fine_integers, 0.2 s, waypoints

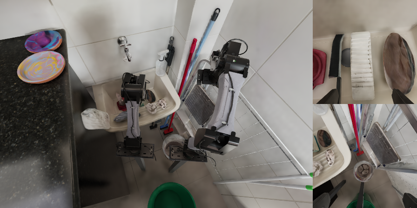R 280 -196 525, 48 -1 -87, -2 -100 0, 92. L 429 179 128, 55 15 -82, 31 -95 4, 68. Camera -182 39 1055, 51 1 -86, 6 -100 2
27952,-19649,52494,30361,-265,7840,9200,42932,17857,12779,-29033,-4870,-9133,6838

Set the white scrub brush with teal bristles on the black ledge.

27950,-19649,52496,30361,-264,7840,9200,44000,18524,13099,-28707,-5192,-9602,6748
